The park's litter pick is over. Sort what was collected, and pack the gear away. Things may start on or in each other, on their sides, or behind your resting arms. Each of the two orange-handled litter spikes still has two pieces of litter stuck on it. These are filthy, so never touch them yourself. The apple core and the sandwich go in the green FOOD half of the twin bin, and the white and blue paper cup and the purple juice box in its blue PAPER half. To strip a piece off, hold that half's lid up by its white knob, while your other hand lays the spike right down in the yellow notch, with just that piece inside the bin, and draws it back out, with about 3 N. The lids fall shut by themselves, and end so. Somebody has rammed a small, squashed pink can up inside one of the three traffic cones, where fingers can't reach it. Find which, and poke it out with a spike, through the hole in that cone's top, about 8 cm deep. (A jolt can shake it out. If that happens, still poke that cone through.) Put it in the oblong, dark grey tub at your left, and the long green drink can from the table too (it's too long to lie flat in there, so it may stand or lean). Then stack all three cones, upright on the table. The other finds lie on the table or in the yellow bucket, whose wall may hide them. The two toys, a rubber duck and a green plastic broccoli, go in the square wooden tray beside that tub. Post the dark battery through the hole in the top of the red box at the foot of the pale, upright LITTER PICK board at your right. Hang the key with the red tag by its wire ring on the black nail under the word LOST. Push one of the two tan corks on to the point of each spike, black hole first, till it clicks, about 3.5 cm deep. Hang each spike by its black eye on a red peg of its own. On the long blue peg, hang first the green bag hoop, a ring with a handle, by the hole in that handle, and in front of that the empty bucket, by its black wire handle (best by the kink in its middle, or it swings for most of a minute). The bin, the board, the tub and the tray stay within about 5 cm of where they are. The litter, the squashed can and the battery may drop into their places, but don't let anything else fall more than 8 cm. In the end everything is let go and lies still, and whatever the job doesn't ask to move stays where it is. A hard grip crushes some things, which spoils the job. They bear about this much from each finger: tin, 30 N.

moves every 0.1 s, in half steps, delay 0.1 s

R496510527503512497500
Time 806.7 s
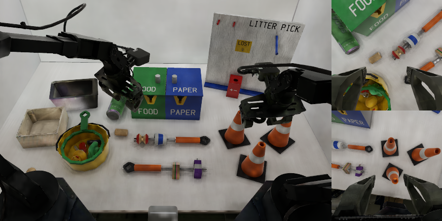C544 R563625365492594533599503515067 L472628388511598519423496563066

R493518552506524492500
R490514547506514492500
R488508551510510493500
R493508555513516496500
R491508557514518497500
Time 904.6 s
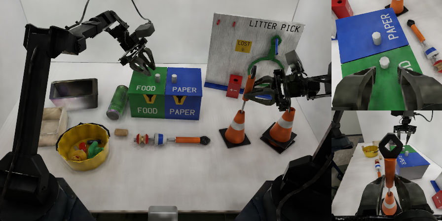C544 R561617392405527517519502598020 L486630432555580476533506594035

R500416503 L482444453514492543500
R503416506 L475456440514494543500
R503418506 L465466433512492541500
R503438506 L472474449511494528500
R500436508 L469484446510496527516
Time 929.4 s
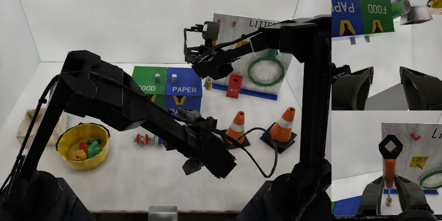C544 R542618448527528592596497472020 L503619374449515585586513549043

R507500510
R506498509504502501490
R506500509
R506498509
R507498507
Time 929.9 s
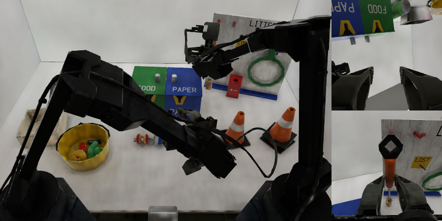C544 R543619450527527592596498472020 L503619374449515585586513549043

R506494503
R506492500
R504490499
R506494497
R506492497
R506494497
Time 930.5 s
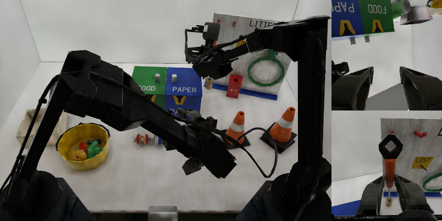C544 R543620451528527592596498472020 L503619374449515585586513549043

R503496497
R503494497
R501496499
R501496499
R501496499
R501496499
R501494499
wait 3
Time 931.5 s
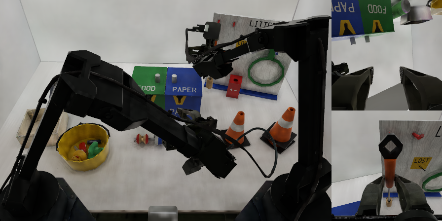C544 R544619451528526592596498471020 L503619374449515585586513549043

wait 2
R500498503501498501490
R501496507
R504494510499498501490
R503494509
R500490511
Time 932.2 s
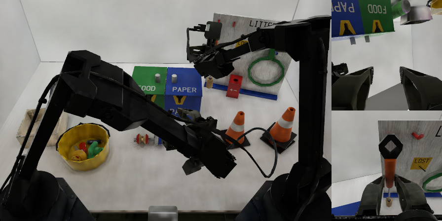C544 R544619452527527592596499472020 L503619374449515585586513549043

R501490513
R498486516501498501490
R499486513
R499486510
R499488510
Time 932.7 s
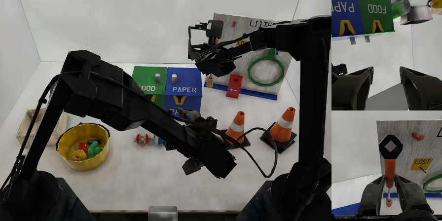C544 R545619453527528592596500472020 L503619374449515585586513549043

R494486508
R496490507
R496488507
R497492506
R500494508
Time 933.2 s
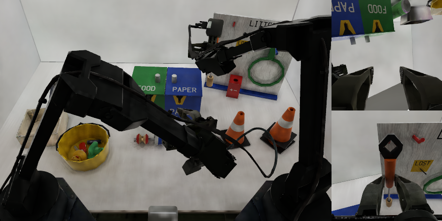C544 R545618453526527592596500472020 L503619374449515585586513549043

R501498510
R506500511
R504504513
R504508513
R503514511
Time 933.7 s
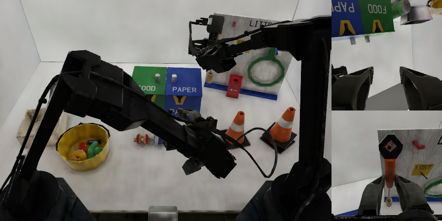C544 R545615456526526593596501473020 L503619374449515585586513549043

R506520511
R500500500500500500490
R500500500
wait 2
R499504496
R501508496497500497490
R503508494
R501510499
